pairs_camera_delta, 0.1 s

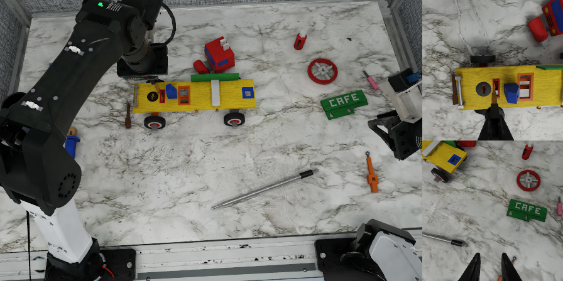R 330 -36 635, -35 -24 91, 85 -50 19, 23. L -136 -153 736, 5 12 99, 100 -4 -4, 8. Camera 790, -1 -38 -93

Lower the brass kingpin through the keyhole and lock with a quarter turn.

R: position x=+0 y=+0 z=+0 rotation rx=+0.1 ry=+0.0 rz=+0.0 grip=+1 | L: position x=-13 y=+3 z=+4 rotation rx=-0.2 ry=-3.0 rz=-0.3 grip=-8
